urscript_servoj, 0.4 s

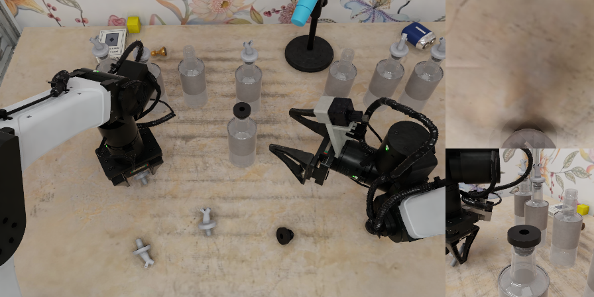R joints 16 107 35 72 -46 0, 368 -69 146, 46 89 0, 89 -46 0, 74. L joints -16 115 81 -57 0 -47, 350 200 24, -2 0 -100, 51 -86 -1, 48. Camera -8 0 705, 52 5 -85, 3 -100 -4
servoj([0.2792, 1.8724, 0.6046, 1.2643, -0.8104, -0.0028]) # right
rq_move(50) # right
servoj([-0.2794, 2.0129, 1.4210, -1.0024, 0.0052, -0.8225]) # left
rq_move(121) # left

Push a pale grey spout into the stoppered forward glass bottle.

rq_move(47) # right
servoj([-0.2800, 2.0212, 1.4168, -0.9706, 0.0085, -0.8057]) # left
rq_move(122) # left
